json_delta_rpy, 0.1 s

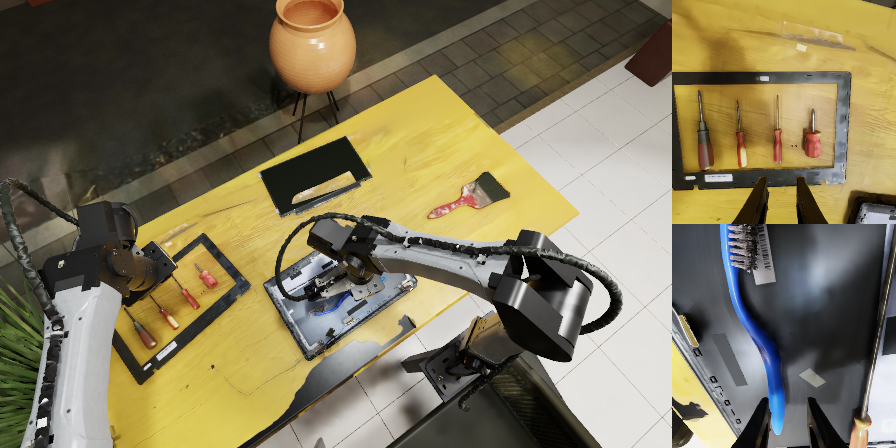R 252 -166 55, 0 -1 -100, 98 -17 1, 28. L 459 170 145, 29 2 -96, 20 -98 5, 22. Camera 117 -23 792, 34 -22 -91, -54 -84 0

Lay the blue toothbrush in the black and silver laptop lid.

{"right": {"position": {"x": -6.8, "y": -6.6, "z": 18.7}, "rotation": {"roll": 0.6, "pitch": -1.6, "yaw": 0.0}}}
